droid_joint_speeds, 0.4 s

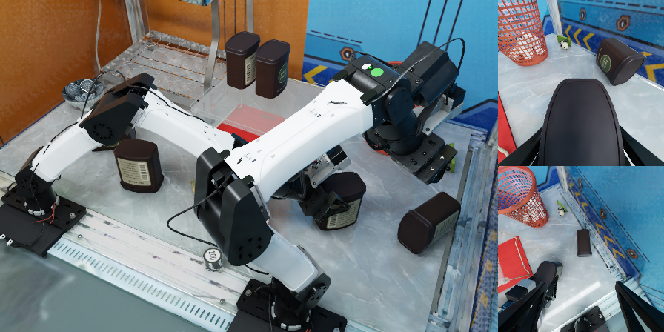R joints -32 59 76 -72 -2 -1, 207 -424 279, 51 -28 -81, -50 -87 -1, 94. L joints -72 139 106 1 -22 -14, 261 -297 83, 59 -64 -49, -73 -68 0, 70. Camera -437 -434 807, 66 32 -68, 44 -90 0

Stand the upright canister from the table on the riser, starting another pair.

[0.00, 0.00, 0.00, 0.00, 0.00, 0.00, 0.00, -0.01, -0.15, 0.07, -0.20, -0.02, -0.02, 0.69]
